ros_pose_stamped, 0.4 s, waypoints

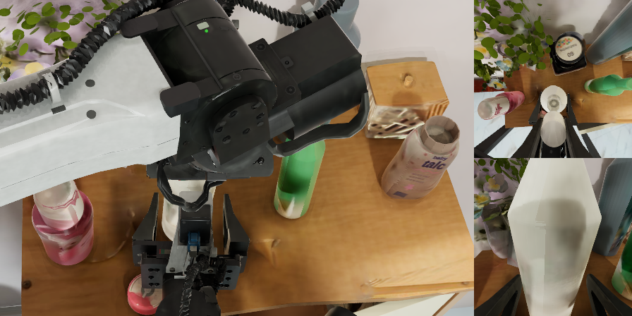R 332 113 64, 95 31 -3, 31 -95 -1, 74. L 321 104 217, 45 21 -87, 37 -93 -3, 25. Camera -9 13 759, 51 9 -85, 29 -95 8
right_pose: {position: {x: 0.3321, y: 0.1135, z: 0.0636}, orientation: {x: -0.711, y: -0.108, z: -0.686, w: 0.114}}
right_gripper: {position: 0.0744}
left_pose: {position: {x: 0.3213, y: 0.1044, z: 0.2172}, orientation: {x: -0.950, y: -0.178, z: -0.249, w: 0.065}}
left_gripper: {position: 0.0251}

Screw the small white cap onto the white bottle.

right_pose: {position: {x: 0.3326, y: 0.1163, z: 0.0648}, orientation: {x: -0.708, y: -0.119, z: -0.687, w: 0.114}}
right_gripper: {position: 0.0752}
left_pose: {position: {x: 0.3212, y: 0.1024, z: 0.2161}, orientation: {x: -0.950, y: -0.177, z: -0.247, w: 0.066}}
left_gripper: {position: 0.0098}
